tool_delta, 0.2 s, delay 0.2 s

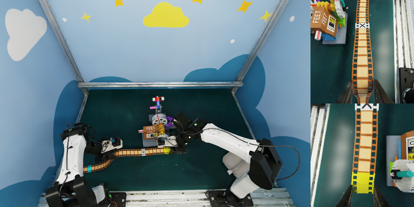R 88 776 321, -46 88 -8, -15 1 99, 34. L -182 742 288, 64 76 10, 15 0 -99, 34. Camera 906, 1 78 63, 100 -2 0

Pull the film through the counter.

R481508453502509494466 L529478515505508498466
